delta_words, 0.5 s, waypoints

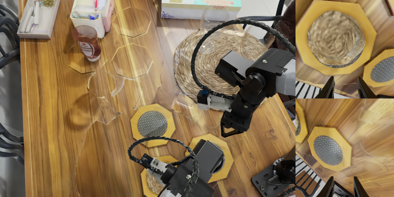R 223 639 182, -16 93 -32, 47 36 81, 33. L 86 661 37, 8 99 9, 55 -12 83, 39. Camera 714, 0 92 40, 100 0 0

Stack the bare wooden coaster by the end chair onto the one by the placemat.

R near 1 tipaway 0 close 1 L right 58 up 20 away 8 tipaway 12 ccw 4 tipright 6 close 5
